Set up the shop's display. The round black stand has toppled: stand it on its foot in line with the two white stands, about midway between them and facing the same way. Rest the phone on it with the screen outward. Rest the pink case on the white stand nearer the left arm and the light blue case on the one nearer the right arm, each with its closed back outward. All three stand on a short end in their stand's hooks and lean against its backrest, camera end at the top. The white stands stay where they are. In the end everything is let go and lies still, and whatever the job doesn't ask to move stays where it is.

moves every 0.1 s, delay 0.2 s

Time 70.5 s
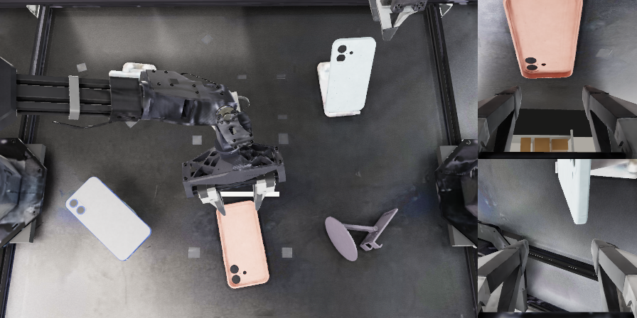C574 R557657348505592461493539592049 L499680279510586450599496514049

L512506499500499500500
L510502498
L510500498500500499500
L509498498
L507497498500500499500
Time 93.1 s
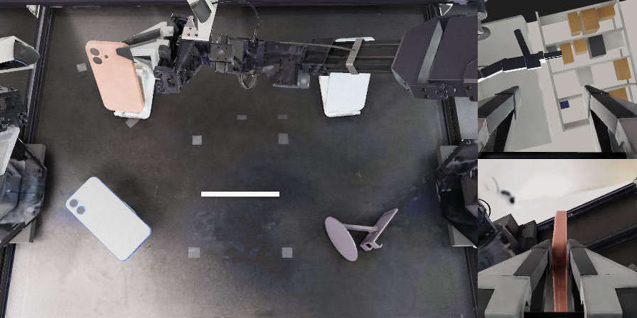C574 R448656341401503511511539592011 L428613272508550414597476495049

R502508506
R502510507
R501511506
R501514506
R501518505
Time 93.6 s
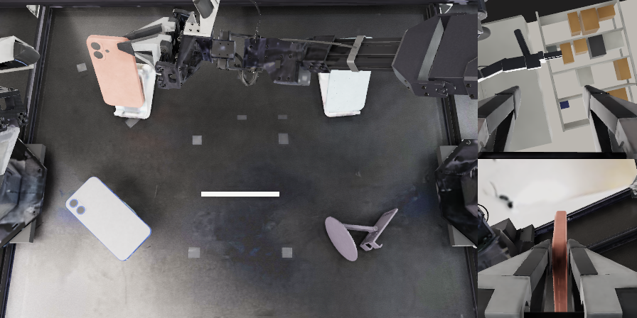C574 R449655344401502512511538592011 L428613272508550414597476495049

R501520505
R501523504497500498490
R501525504497500498490
R500525503498500497490
R500525501498500497490
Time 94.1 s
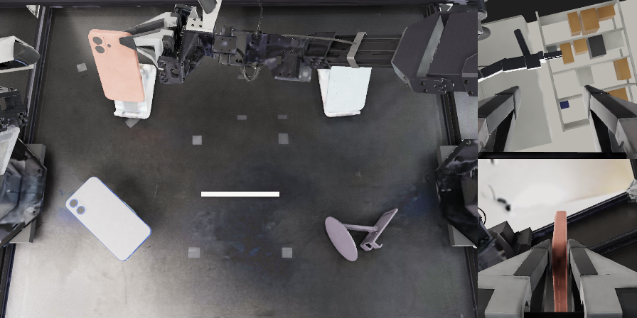C574 R450655346401500512511538592011 L428613272508550414597476495049

R500525500498500498490
R499525498498499498490
R500525498498500497490
R500526497498500497490
R500526497498500497490
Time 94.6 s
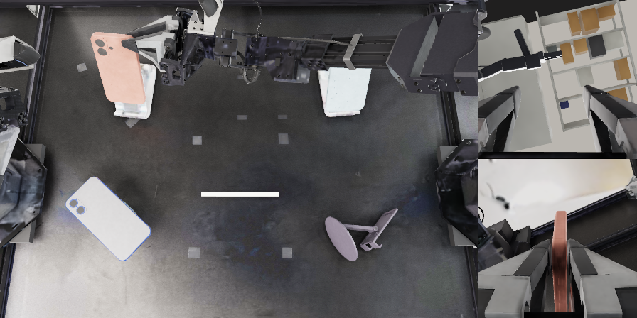C574 R450658346401500511510539592011 L428613272508550414597476495049

R500527496498500497490
R500528496498500496490
R500528495498499496490
R500526495498499496490
R500525496499499496490
